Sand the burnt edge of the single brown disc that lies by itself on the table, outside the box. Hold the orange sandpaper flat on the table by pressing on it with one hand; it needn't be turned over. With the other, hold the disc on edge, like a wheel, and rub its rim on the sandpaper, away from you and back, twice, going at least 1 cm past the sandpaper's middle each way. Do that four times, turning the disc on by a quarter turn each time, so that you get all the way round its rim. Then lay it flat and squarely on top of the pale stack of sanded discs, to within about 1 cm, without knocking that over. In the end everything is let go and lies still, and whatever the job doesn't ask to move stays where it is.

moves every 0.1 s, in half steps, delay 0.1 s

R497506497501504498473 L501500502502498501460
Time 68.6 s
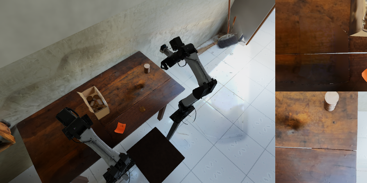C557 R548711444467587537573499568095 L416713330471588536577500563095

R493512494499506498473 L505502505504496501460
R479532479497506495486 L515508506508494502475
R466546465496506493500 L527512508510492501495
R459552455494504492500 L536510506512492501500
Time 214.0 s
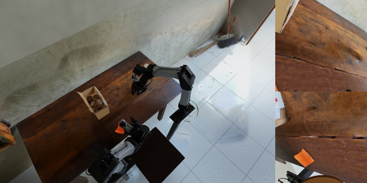C557 R493754408453581466577557529048 L482758361462531587568446549050

R551498569513490477500
R547500555510492480500
R547502553510492480500
R549506555510490478500
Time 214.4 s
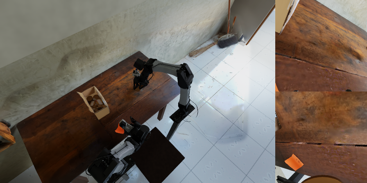C557 R497751418459587472580549535048 L482758360462531587568446549050

R549500570512490479500
R542502556509494482500
R543508554510492480500
R544514558510492480500
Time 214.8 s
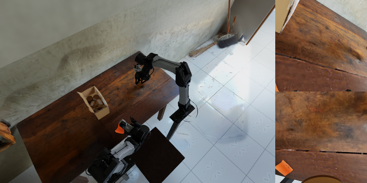C557 R500749429464591479581542540048 L482758360462531587568446549050

R541514574512492479500
R539516559507494481500
R542518558507494481500
R541522559508492479500
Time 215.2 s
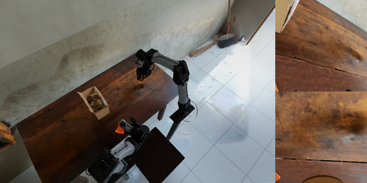C557 R504749440469594486583534545048 L482758360462531587568446549050

R541522574510492480500
R538522558507494481500
R542524558505494481500
R543524560508494479500
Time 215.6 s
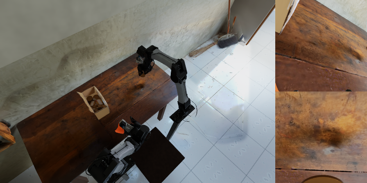C557 R507750452475596493584526548048 L482758360462531587568446549050

R543524575510492478500
R542524556505496481500
R542524556505494481500
R544524556504494478500
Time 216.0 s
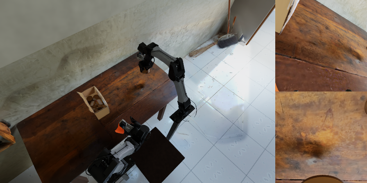C557 R510751462480598500584517551048 L482758360462531587568446549050

R544524573508494477500
R541526553504496480500
R542528543501496482500
R537524538501496484500
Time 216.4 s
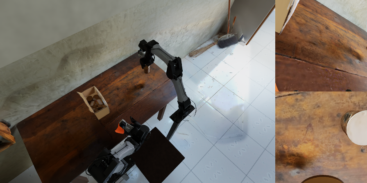C557 R514752473486599507584509554048 L482758360462531587568446549050

R532522542500496485500
R533524538500498485500
R532526528498498485500
R531526517496498486500
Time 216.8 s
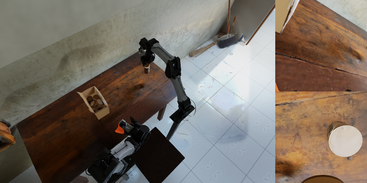C557 R516752481489599511584503555048 L482758360462531587568446549050

R523522515494500490500
R521522514494500492500
R519522514494502492500
R519524514493502494500
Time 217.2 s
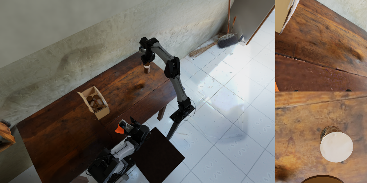C557 R517753484490599513583501555048 L482758360462531587568446549050

R517524513493502494500
R519524507493502494500
R516524501491502493500
R518524497491500493500
